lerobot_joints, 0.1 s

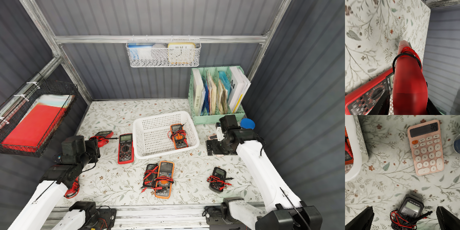R joints 3 70 61 -64 0 4, 250 -284 148, 27 3 -96, 1 -100 -3, 87. L joints -3 49 36 -27 -10 -94, 287 318 162, 76 12 -64, 63 6 77, 37. Camera -52 -58 798, 63 -1 -77, -2 -100 0
{"right_j1.pos": 3.4, "right_j2.pos": 70.1, "right_j3.pos": 60.8, "right_j4.pos": -64.3, "right_j5.pos": -0.5, "right_j6.pos": 4.2, "right_grip.pos": 100, "left_j1.pos": -2.6, "left_j2.pos": 48.7, "left_j3.pos": 36.1, "left_j4.pos": -27.1, "left_j5.pos": -10.3, "left_j6.pos": -94.5, "left_grip.pos": 43}

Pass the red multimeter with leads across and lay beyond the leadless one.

{"right_j1.pos": 3.0, "right_j2.pos": 69.9, "right_j3.pos": 60.1, "right_j4.pos": -60.5, "right_j5.pos": 1.7, "right_j6.pos": 3.5, "right_grip.pos": 100, "left_j1.pos": -1.4, "left_j2.pos": 50.6, "left_j3.pos": 32.3, "left_j4.pos": -18.5, "left_j5.pos": -8.8, "left_j6.pos": -96.6, "left_grip.pos": 0}
